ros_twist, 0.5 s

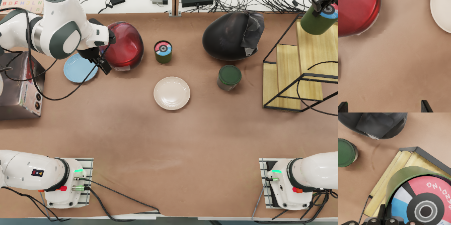R 516 -481 481, 2 -7 -100, 42 -90 7, 4. L 415 324 301, 0 1 -100, -64 -77 0, 88. Camera -37 23 1038, 32 1 -95, 0 -100 -2

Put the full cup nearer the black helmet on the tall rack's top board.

right_twist: {linear: {x: 0.009, y: -0.051, z: -0.015}, angular: {x: 0.00, y: -0.01, z: -0.12}}
right_gripper: {position: 0.000}
left_twist: {linear: {x: 0.000, y: 0.000, z: 0.000}, angular: {x: 0.00, y: 0.00, z: 0.00}}
left_gripper: {position: 0.089}
